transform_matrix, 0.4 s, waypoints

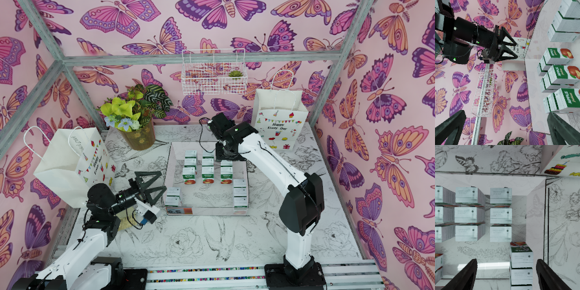R 379 -102 213, 42 -4 -91, -3 -100 2, 63. L 256 145 239, 50 -87 -1, -2 0 -100, 92. Camera -133 -40 919, 62 -1 -78, -3 -100 -1
right matrix: 0.906 -0.032 0.422 0.379 -0.019 -0.999 -0.036 -0.102 0.423 0.025 -0.906 0.213; gripper: 0.063
left matrix: -0.867 -0.021 0.497 0.256 -0.497 0.004 -0.867 0.145 0.017 -1.000 -0.014 0.239; gripper: 0.092

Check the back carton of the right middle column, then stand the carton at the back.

right matrix: 0.923 -0.032 0.383 0.288 -0.011 -0.998 -0.058 -0.179 0.384 0.049 -0.922 0.228
left matrix: -0.867 -0.023 0.497 0.257 -0.497 0.003 -0.867 0.145 0.018 -1.000 -0.014 0.239
